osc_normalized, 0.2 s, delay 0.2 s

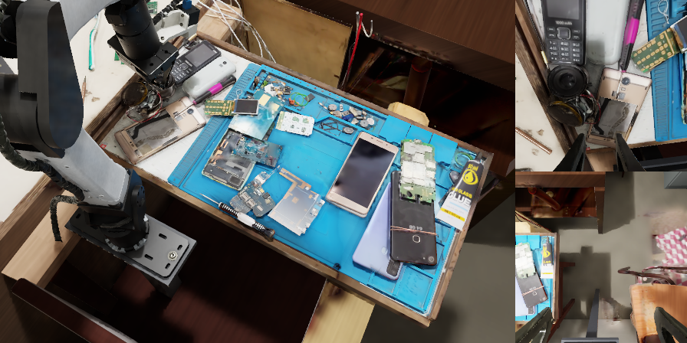R 271 -352 308, 49 0 -87, 0 -100 0, 93. L 238 397 98, 9 0 -100, -22 -98 -2, 30. Camera -122 -2 709, 41 23 -88, 48 -88 0

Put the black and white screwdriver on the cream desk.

[0.000, 0.000, 0.000, 0.000, 0.000, 0.000, -1.00, -0.101, -0.316, 0.000, -0.004, -0.013, -0.428, 0.33]
